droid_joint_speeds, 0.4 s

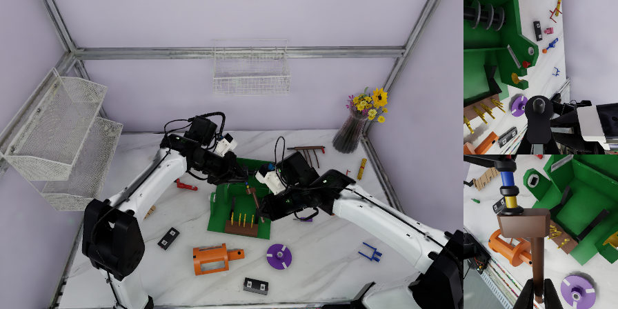R joints 38 82 70 -47 -20 17, 245 -40 187, 15 56 -82, 47 -77 -43, 9. L joints -25 103 94 -52 45 -28, 330 14 234, 0 -79 -61, -16 -60 78, 10. Camera -116 60 878, 64 -2 -77, -2 -100 0

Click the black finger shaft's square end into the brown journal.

[0.00, -0.01, 0.00, 0.03, 0.01, 0.00, 1.00, 0.00, 0.00, 0.03, 0.03, -0.06, 0.02, 0.92]
